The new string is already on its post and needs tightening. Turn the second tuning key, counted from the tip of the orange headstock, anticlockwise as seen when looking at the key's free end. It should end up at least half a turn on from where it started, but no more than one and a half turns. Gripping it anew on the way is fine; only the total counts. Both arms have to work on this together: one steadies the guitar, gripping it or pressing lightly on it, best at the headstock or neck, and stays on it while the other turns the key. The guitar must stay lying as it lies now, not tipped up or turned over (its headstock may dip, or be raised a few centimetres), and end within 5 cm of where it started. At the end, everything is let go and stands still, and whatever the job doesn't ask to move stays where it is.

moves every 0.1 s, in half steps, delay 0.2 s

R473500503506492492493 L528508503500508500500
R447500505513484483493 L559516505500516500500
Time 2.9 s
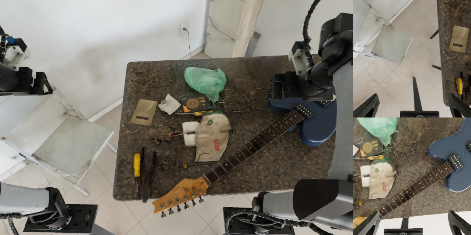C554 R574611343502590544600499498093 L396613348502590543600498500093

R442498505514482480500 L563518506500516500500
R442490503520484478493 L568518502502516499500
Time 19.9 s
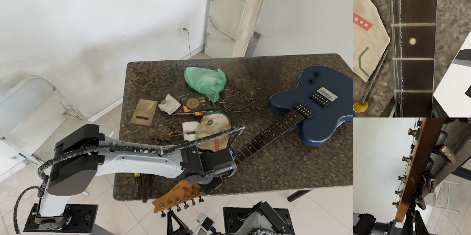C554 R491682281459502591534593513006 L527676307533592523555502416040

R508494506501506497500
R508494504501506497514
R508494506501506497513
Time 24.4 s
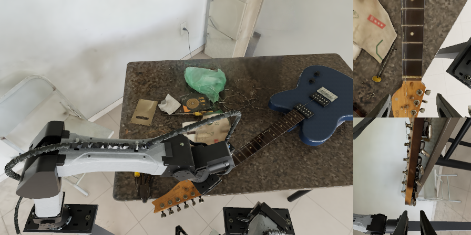C554 R498678270463511592523597498018 L521659303534591523556500417061

hold
hold
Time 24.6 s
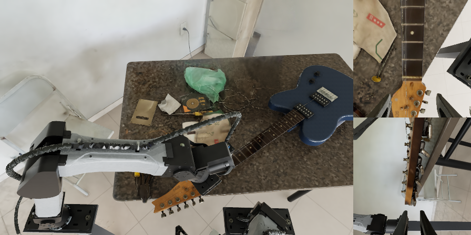C554 R498678270463511592523597498018 L521660303533592522556500417061

hold
hold
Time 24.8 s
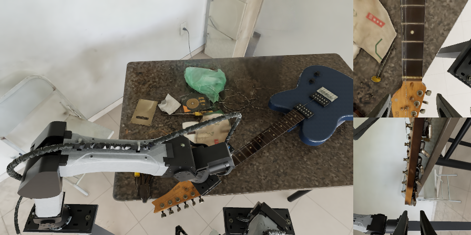C554 R498678270463511592523597498018 L521660303533592522556500417061

hold
hold
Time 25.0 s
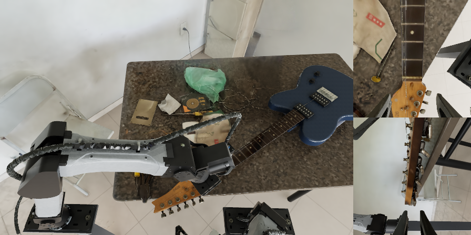C554 R498678270463511592523597498018 L521660303533592522556500417061

hold
hold
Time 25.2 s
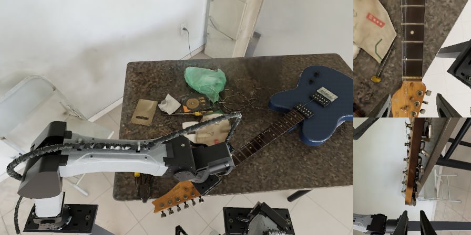C554 R498678270463511592523597498018 L521660303533592522556500417061

hold
hold
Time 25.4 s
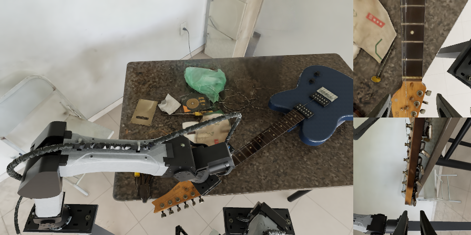C554 R498678270463510592523597498018 L521660303533592522556500417061

hold
hold
